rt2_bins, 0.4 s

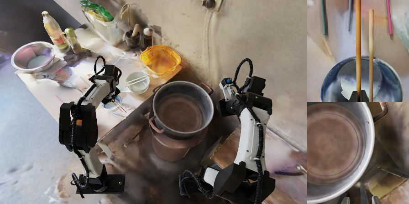R 288 -299 219, 49 10 -87, 20 -98 0, 24. L 408 237 94, 30 25 -92, 72 -69 5, 3. Camera -90 10 877, 52 -1 -86, 0 -100 2

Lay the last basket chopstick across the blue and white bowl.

0 128 128 128 128 128 128 186 127 128 119 129 135 128 255
